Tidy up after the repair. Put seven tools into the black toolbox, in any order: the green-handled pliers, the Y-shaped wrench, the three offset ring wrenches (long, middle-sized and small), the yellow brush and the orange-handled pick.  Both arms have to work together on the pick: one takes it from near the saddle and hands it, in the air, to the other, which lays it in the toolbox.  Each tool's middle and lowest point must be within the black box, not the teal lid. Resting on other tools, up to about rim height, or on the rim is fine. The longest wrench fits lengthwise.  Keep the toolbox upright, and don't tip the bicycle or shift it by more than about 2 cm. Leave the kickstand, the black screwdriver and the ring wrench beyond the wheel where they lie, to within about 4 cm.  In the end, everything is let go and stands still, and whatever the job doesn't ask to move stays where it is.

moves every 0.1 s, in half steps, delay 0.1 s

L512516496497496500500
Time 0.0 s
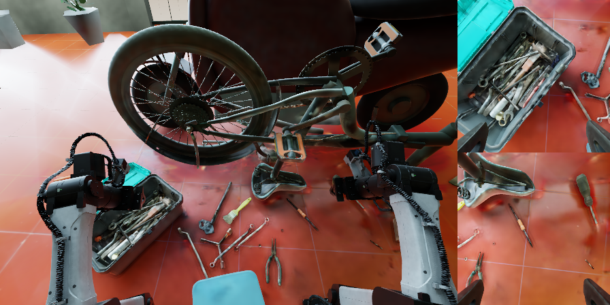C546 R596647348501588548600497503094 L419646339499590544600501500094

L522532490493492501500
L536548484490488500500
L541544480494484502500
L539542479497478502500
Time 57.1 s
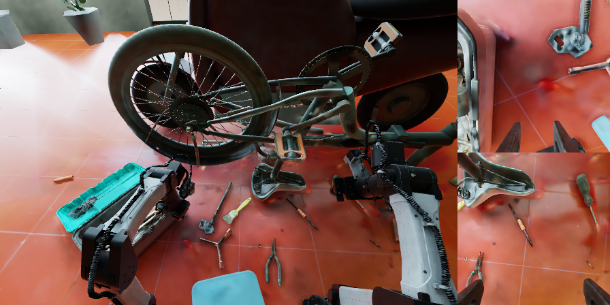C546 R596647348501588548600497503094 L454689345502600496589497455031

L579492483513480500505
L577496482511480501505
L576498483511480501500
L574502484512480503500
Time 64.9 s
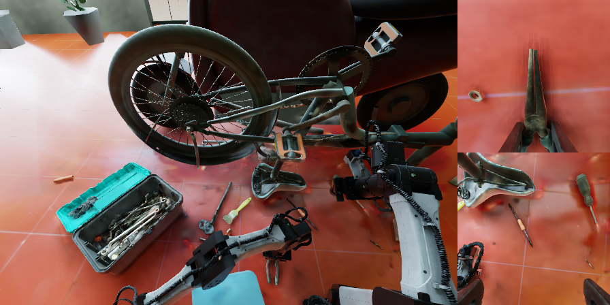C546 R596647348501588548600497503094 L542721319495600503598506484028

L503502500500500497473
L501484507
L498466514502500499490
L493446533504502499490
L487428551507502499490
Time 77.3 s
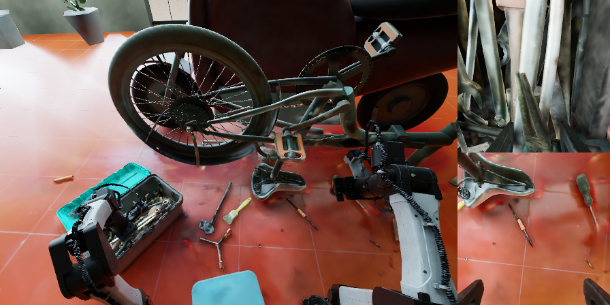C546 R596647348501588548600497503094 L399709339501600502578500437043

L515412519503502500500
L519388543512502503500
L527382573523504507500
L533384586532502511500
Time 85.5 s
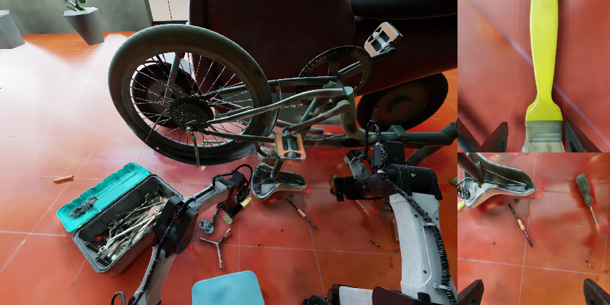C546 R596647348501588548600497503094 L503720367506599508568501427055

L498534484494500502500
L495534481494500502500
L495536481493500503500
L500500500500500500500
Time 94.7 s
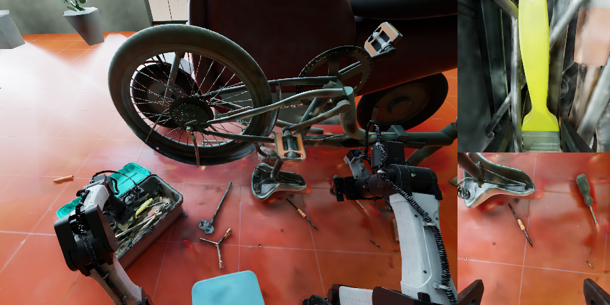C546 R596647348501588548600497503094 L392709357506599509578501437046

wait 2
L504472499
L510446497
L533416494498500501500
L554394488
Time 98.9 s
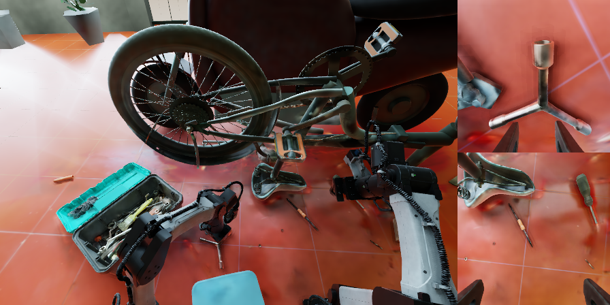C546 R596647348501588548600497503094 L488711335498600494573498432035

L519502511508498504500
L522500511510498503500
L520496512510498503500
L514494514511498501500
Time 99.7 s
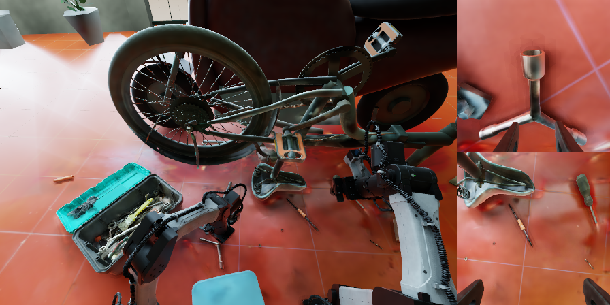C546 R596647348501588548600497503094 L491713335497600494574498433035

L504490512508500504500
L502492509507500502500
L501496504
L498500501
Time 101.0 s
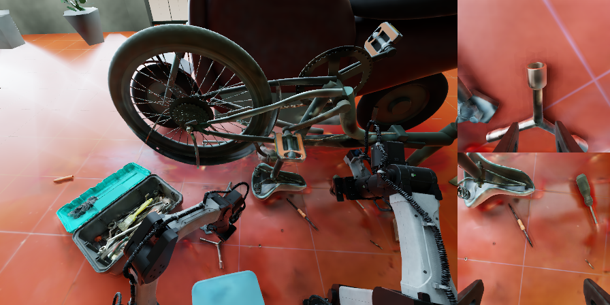C546 R596647348501588548600497503094 L492712338497600500573502432035

L490534490495508504500
L488534489495506504500
L488536489495506504500
L490534490495506504500
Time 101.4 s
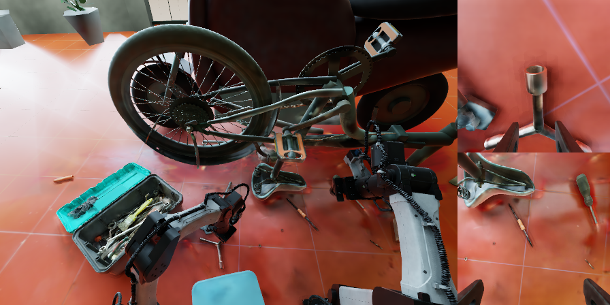C546 R596647348501588548600497503094 L492715338497600500572502431035

L490534490495506504500
L490534490495506504500
L488534489495506504500
L488534489495506504500
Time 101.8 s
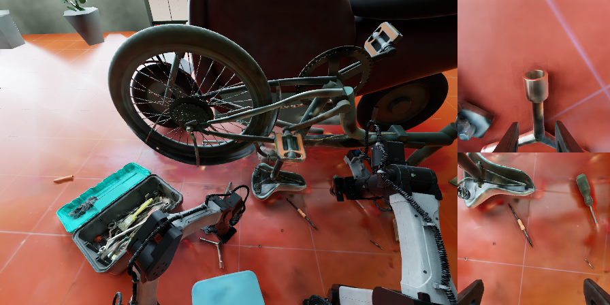C546 R596647348501588548600497503094 L492718338497600500572502431035

L488534489495506504500
L488536489495506504500
L488534489495506504500
L488534489495506504500
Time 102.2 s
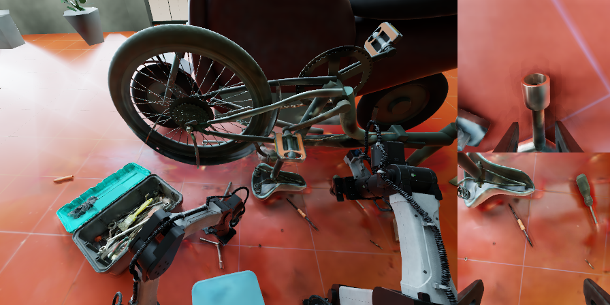C546 R596647348501588548600497503094 L492720338497600500572502431035

L490534490495506504500
L488534489495506504500
L488534489495504504500
L500500500500500500500
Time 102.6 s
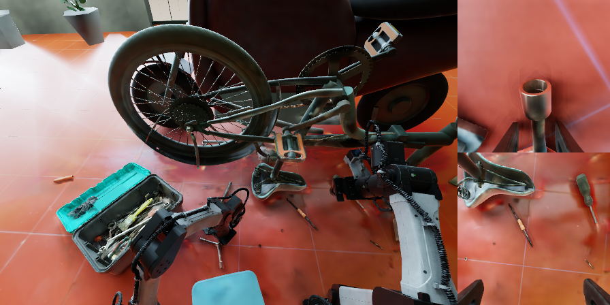C546 R596647348501588548600497503094 L492722338497600500572502431035

hold
L500498500
hold
L500500500500500500466
L501500502502500499466
L501500502502500499486
L501500502500500500485
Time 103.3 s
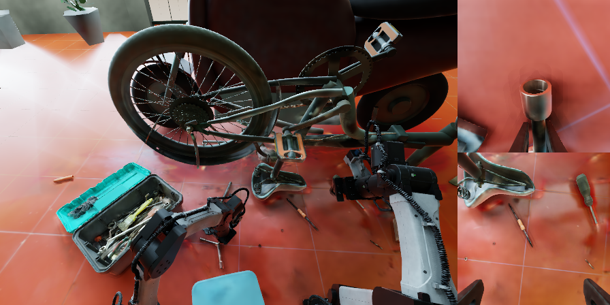C546 R596647348501588548600497503094 L492722338497600500572502431016

L500500500500500500485
L494482499
L490466500
L474442503500502503490
L457418504
L440402505498504504490
L424394504499506506490
L419402501498508507490
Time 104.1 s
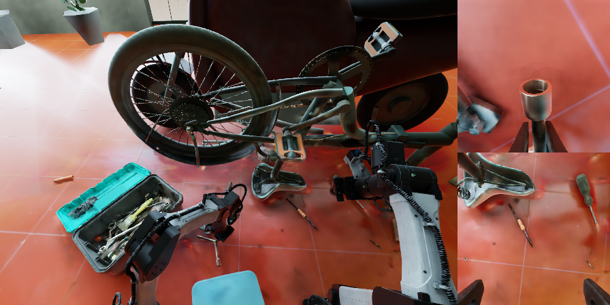C546 R596647348501588548600497503094 L486711341496600501572503431016

L420414492495510509490
L424426489492510509490
L429432488493510508490
L448446486495508507490
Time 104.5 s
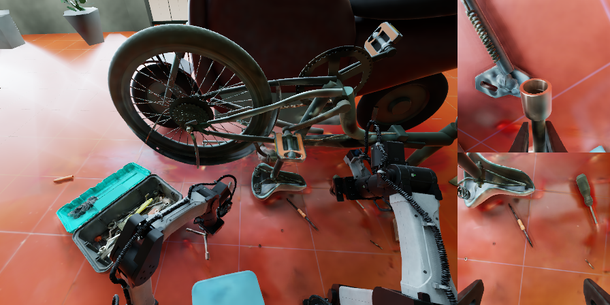C546 R596647348501588548600497503094 L478704342493600499571504430016

L465456485497508505490
L480466485497506502490
L484470487
L486472488
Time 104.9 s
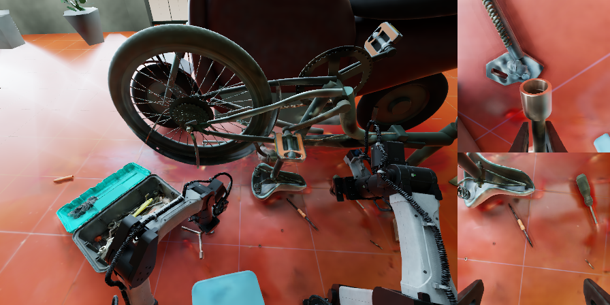C546 R596647348501588548600497503094 L476702341492600499570505429016

L486470488
L488474492
L489480496
L492492496
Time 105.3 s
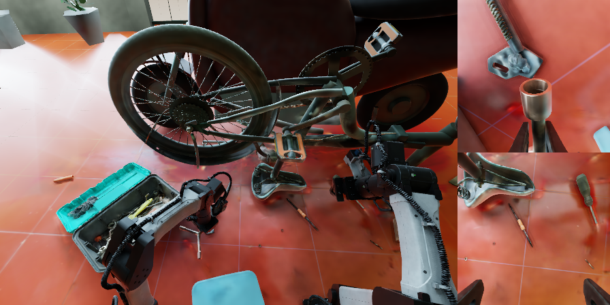C546 R596647348501588548600497503094 L474699340492600499569505428016

L496502498
L500504497
L502504499
L502504499
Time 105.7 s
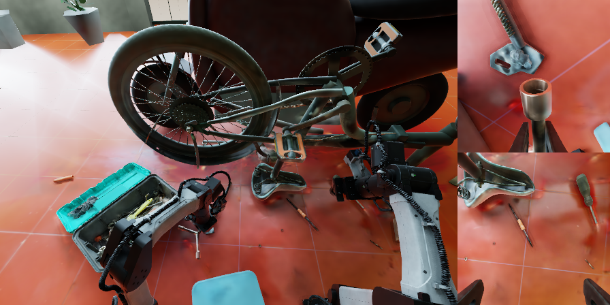C546 R596647348501588548600497503094 L474698340491600498569505428016

L502504499
L502504499
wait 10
R498512501497498500500 L484492502
R497524502494496499500 L467478503500502503490
R495540507492492499500 L445464505
R493552511489488499500 L430450505498506504490
R491556515489486499500 L420442502497508505490
R489558519490482497500 L420440502495510507490
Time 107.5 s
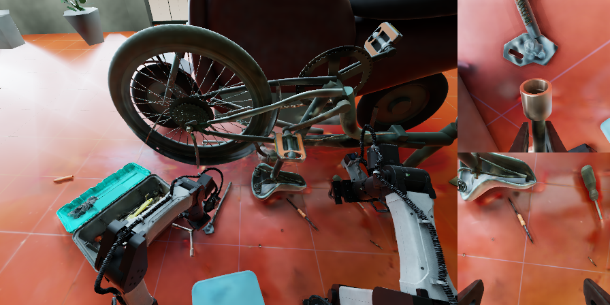C546 R596653347500591542600498505094 L465695341491600497570505429016

R488560520489482499500 L420442505498512507490
R488562520489482499500 L420444505498512507490
R486562521489482499492 L417446502497514505490
R486562521489480499492 L417448505497514505490
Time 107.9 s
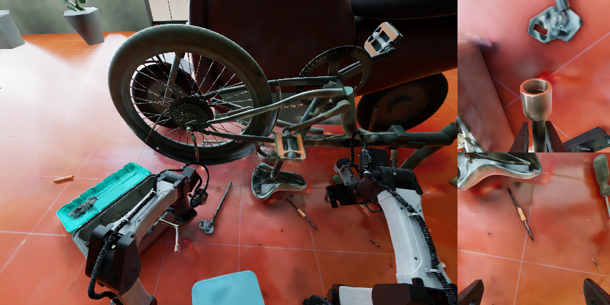C546 R595663349498594535599498513089 L451688344489599496569505427016

R486562521489480499487 L417452505497514505490
R487564518489480499491 L416454503497514505490
R485564517489480499487 L416458503495514504490
R485564517489480499491 L413462503497514502490
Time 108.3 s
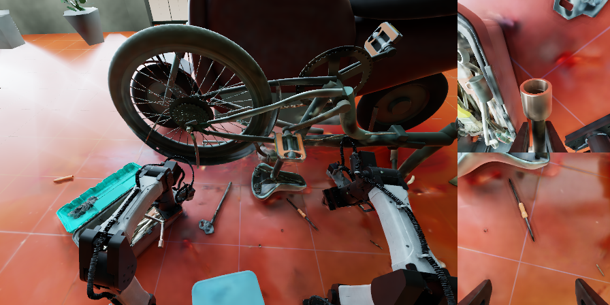C546 R594672350496596529598498520073 L438684346488599495567504426016

R487564516489482499486 L414468505497514502490
R487566516488482497490 L414474505494514502490
R487568513488482497486 L417478505494514502490
R487568513486480496491 L415486506493514501490
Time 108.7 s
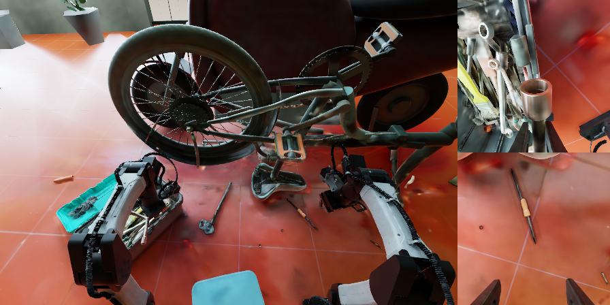C546 R592681352495597523596499526055 L424680348488599497566506425016

R489568512488482494487 L415500506492514499490
R490568510487482493491 L415512506490512497490
R492568509487482493486 L418520504490512497490
R493568508485482494490 L420524505493510495490
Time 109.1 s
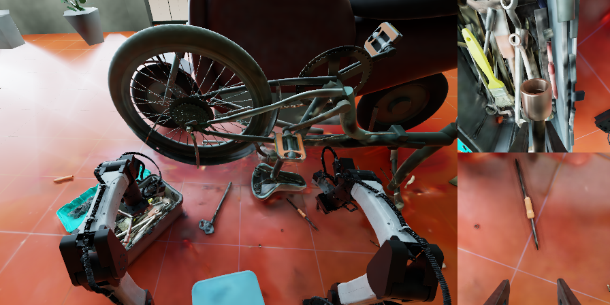C546 R591690354495598517594499533038 L411681347489599494566502424016

R493570508484482492490 L424532504498508494490
R494570505484482492495 L425540506502504493490
R493570503485482491500 L435554506507502492490
R493570501485482491500 L448570498504500489490
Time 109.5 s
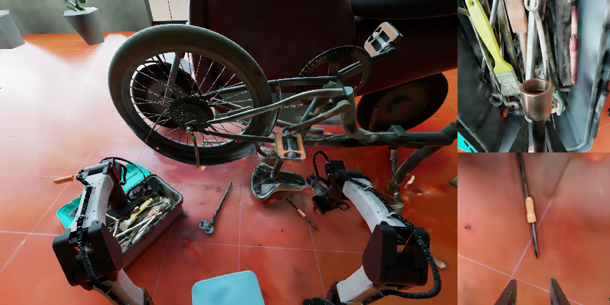C546 R590698355496599511592500539031 L399684345490599494567502426016

R493568501485482491500 L461582496506498488490
R494564499485484491500 L468578502508498488490
R495554497487486493500 L479564509508500491490
R498546494487488493500 L484552515511502494490
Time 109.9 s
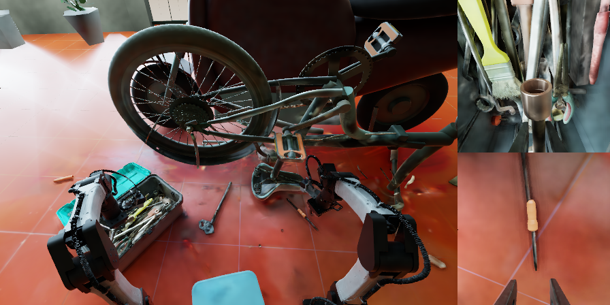C546 R589706357498600507590499544031 L394695341494600493570499428016

R498540491488488494500 L489548519509502495490
R497538490488490494500 L493546513508502494490
R497534490488490494500 L493540511505500493490
R497532487488492494500 L493536511505500493490
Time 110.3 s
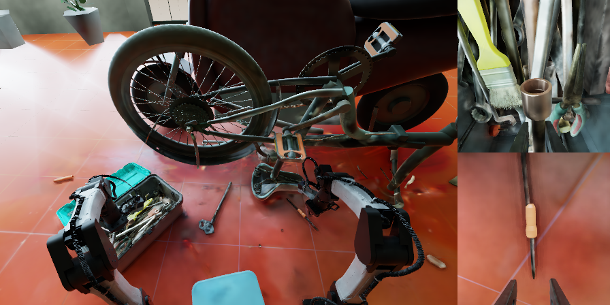C546 R589709358499600505588499547031 L393700341494600496570501429016

R496532485489492496500 L496536511503502495490
R497530487489492496500 L497536510502502493490
R498532484489492496500 L499538508501502494490
R498534484486492496500 L499538508501502494490
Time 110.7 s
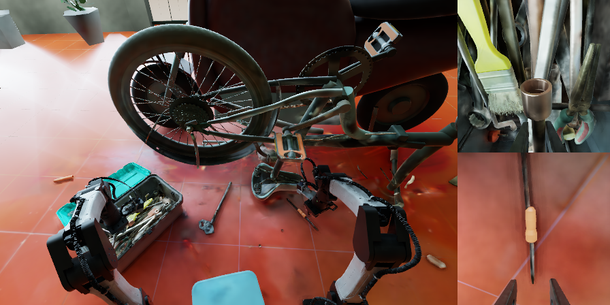C546 R588711358500600505588498548031 L392703341494600497570502429016

R496530483486492496500 L501532507501502494490
R496526483489492496500 L501526507501502494490
R498520484489494496500 L499520508501502494490
R499518483490494497500 L501520507499502493517
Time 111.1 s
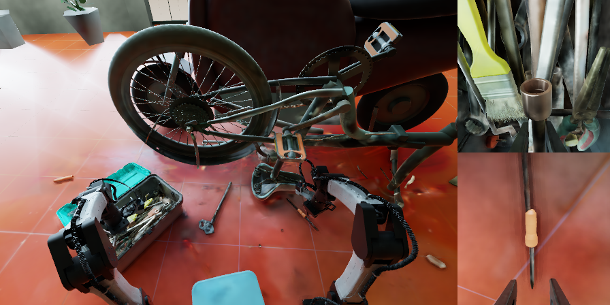C546 R588712359500600504587498549031 L392704342494600498570502429017

R498518481490494497500 L501518504499502493517
R498518481490494497500 L501518504499502493515
R499516483490496497500 L502516506501502494500
R499512486493498498500 L502510506
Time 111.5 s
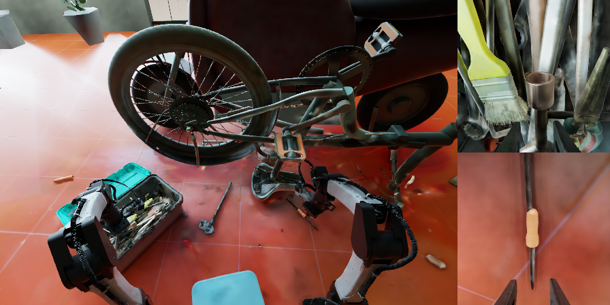C546 R588714358501600502586498551031 L392706342496600497570501428032

R500506490 L501504504
R501502492
R500498497
hold
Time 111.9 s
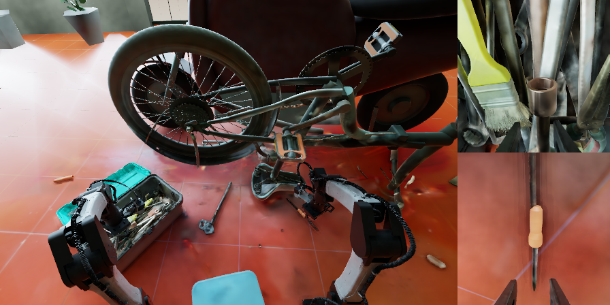C546 R588715357501600500586499551031 L392707342497600498569501428032

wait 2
R502504499498498501500
R500510500
R500510500
R501516502
R501520502500498500500
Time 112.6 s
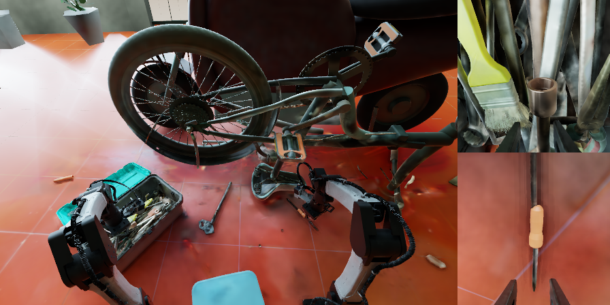C546 R588715356501600500585499552031 L392707342497600498569501428032

R502518503
R502520506
R502520512
R502520512
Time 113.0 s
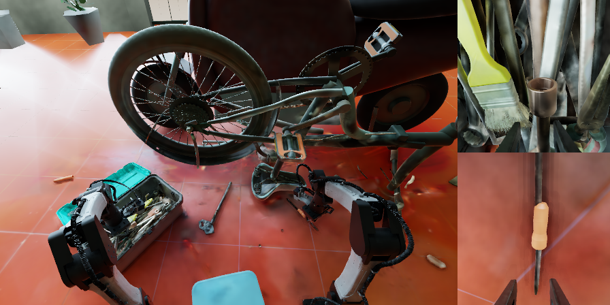C546 R588718355501600498585500553031 L392707342497600498569501428032

R502522512
R502522512
R502522512
R502522512
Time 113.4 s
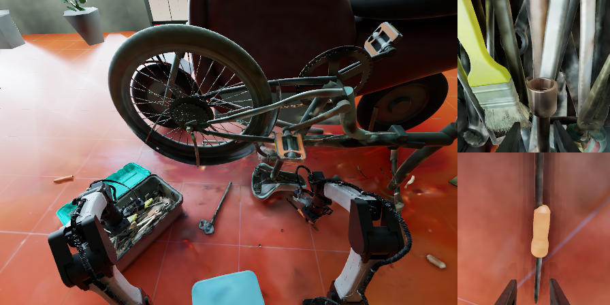C546 R588721355501600498585500553031 L392707342497600498569501428032

R502522512
R502520512
R502522512
R502522512
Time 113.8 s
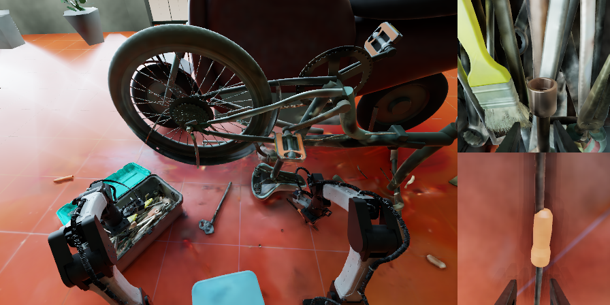C546 R588723355501600498585500553031 L392707342497600498569501428032

R502522512
R502522512
R502524512
R500500500500500500500
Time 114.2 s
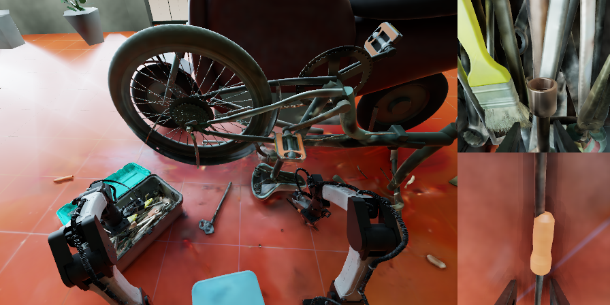C546 R588724355501600498585500553031 L392707342497600498569501428032

hold
R500498500
hold
R500500503502500499470
R500500503500500500470
R500500503501500502489
hold
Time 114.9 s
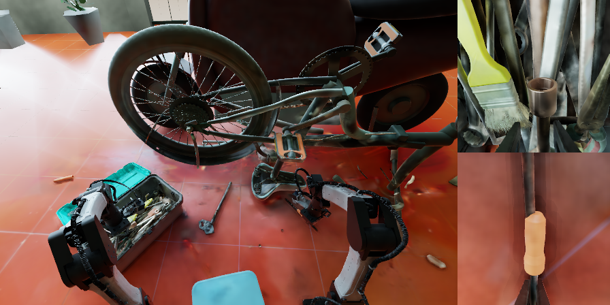C546 R588724355502600498585500553006 L392707342497600498569501428032

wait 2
R503490490
R507480479
R493466462498506507496
R477452449495510509496
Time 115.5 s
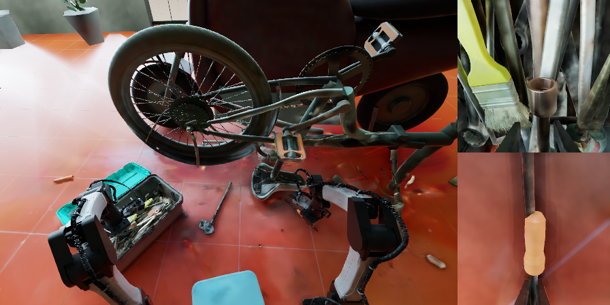C546 R588723352502600497585501553006 L392707342497600498569501428032

R454440449494514515496
R439436452494518518496
R423440452492520522496
R419444450489522524496
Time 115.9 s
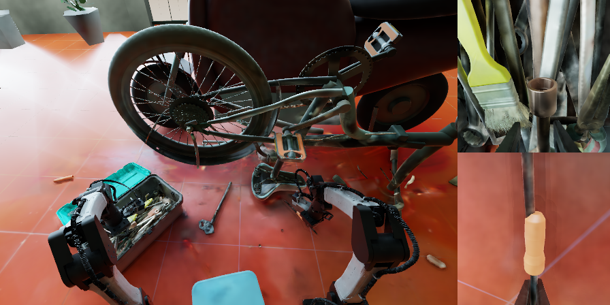C546 R580716347495600495586507550006 L392707342497600498569501428032

R442456459489520519496
R447458466491520517496
R449460472492520516496
R447458476495518517496
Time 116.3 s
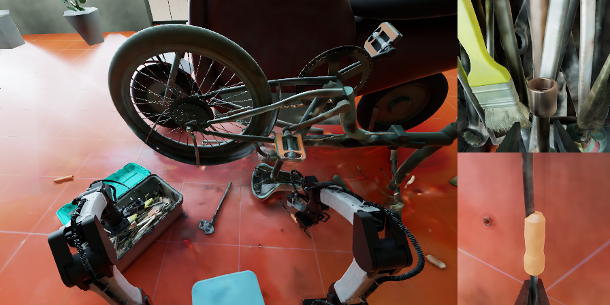C546 R574714343490599490589514544006 L392707342497600498569501428032

R455460482497516515496
R462462484498514514496
R467464488500514513496
R468464489500512513496
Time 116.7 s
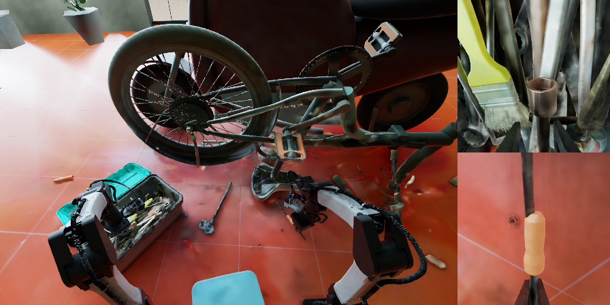C546 R568711341485598489590519540006 L392707342497600498569501428032

R470464491502512512496
R470468491500512510496
R470468491500510510496
R471468490500510510496
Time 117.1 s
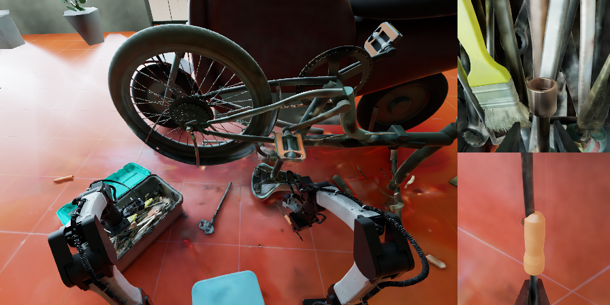C546 R565710340483598489590521538006 L392707342497600498569501428032

R478468492500510510496
R483470495502508509496
R488472497502506509496
R489472499502506506496
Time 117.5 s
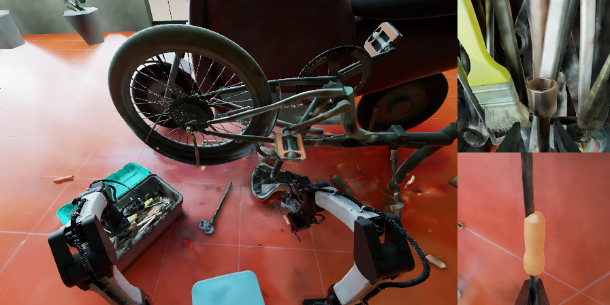C546 R564710339481597488590522537006 L392707342497600498569501428032

R490472497502506506496
R490472497502506506496
R490476500502504506496
R493482503504502505496
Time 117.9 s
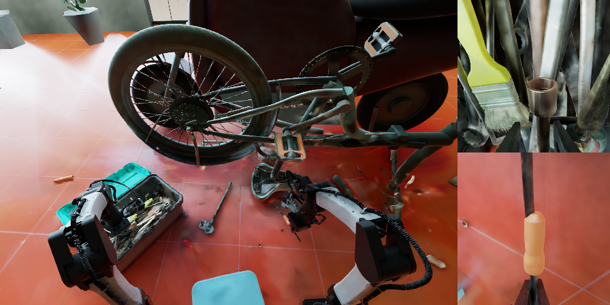C546 R563707338479597489591524535006 L392707342497600498569501428032

R494490505
R497494505
R498496504
R501498504
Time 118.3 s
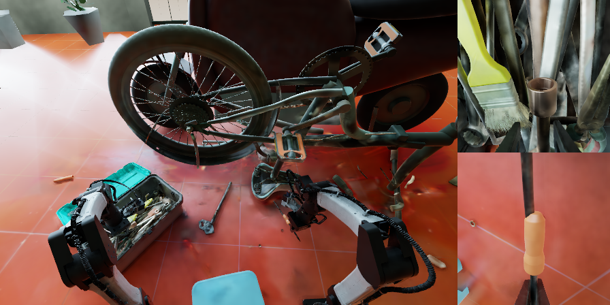C546 R563706339478597489591524535006 L392707342497600498569501428032

hold
hold
R480494498498504504496 L503480500
R461488493497508510496 L506460501499498498500
R437480489497512515496 L518434501498494494500
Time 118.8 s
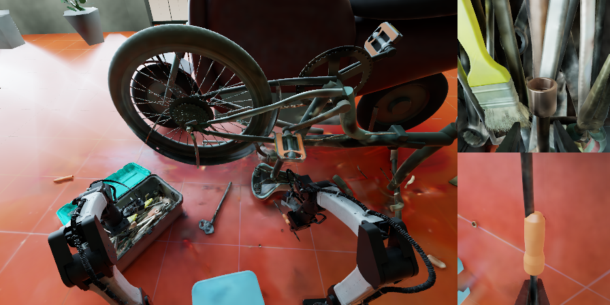C546 R559705338476596489590526533006 L392705342498600497570499428032

R425478486495516519496 L528412503499490493500
R419478488495520522496 L547412501498488488500
R414480492495522522496 L563418496496484483500
R412480499497524525496 L577426497498484478500
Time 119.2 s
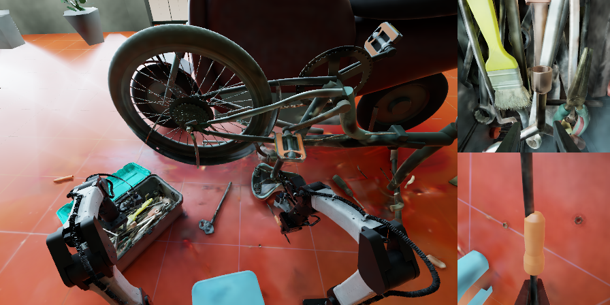C546 R547701334467593487590535526006 L395696343501600494574495433032

R408480504500524526496 L580428498501482479500
R407482508501526527496 L582434496501480479500
R407486508501526527496 L582436496503480478500
R407488508500526528496 L583438498504480479500
